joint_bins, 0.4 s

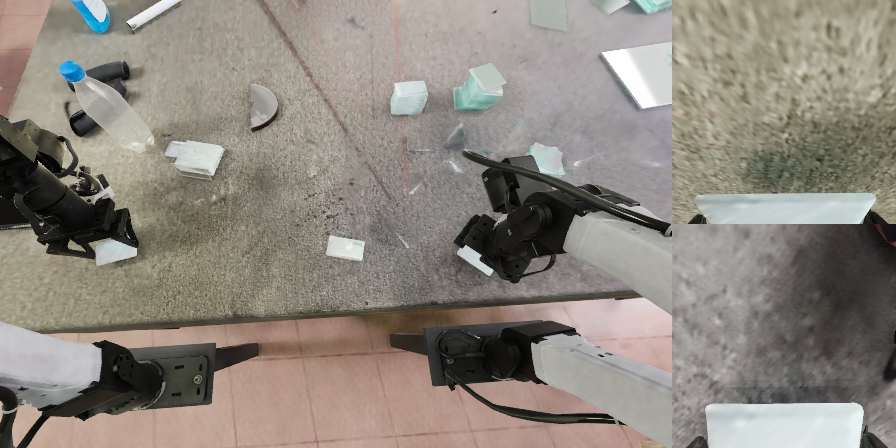R joints 5 74 33 -48 10 48, 180 -310 34, 5 -16 -99, -68 -73 8, 72. L joints 20 107 66 -66 -1 8, 234 391 37, -28 -7 -96, 21 -98 1, 72. Camera 60 -3 574, 35 -5 -94, -6 -100 3

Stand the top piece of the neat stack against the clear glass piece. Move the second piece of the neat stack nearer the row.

169 145 145 126 130 157 182 119 106 108 153 130 129 183
